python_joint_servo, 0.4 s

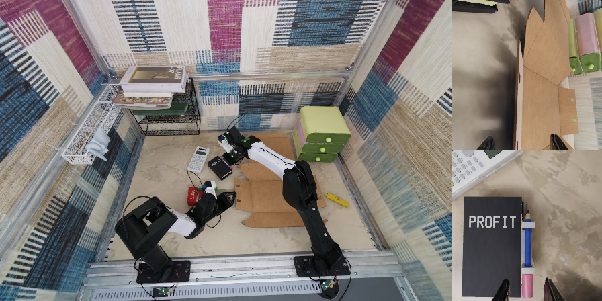R joints 36 135 121 -47 0 -2, 471 30 93, 39 29 -88, 61 -79 1, 31. L joints -44 95 21 52 2 -69, 276 31 67, 63 -66 -40, 2 -50 86, 46. Camera -109 46 883, 63 0 -78, -3 -100 -3
right.servo_j([0.622, 2.354, 2.117, -0.814, -0.007, -0.036])
right.gripper.move(0.031)
left.servo_j([-0.763, 1.658, 0.359, 0.904, 0.038, -1.196])
left.gripper.move(0.046)

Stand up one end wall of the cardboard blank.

right.servo_j([0.544, 2.069, 1.769, -0.712, -0.086, 0.006])
right.gripper.move(0.040)
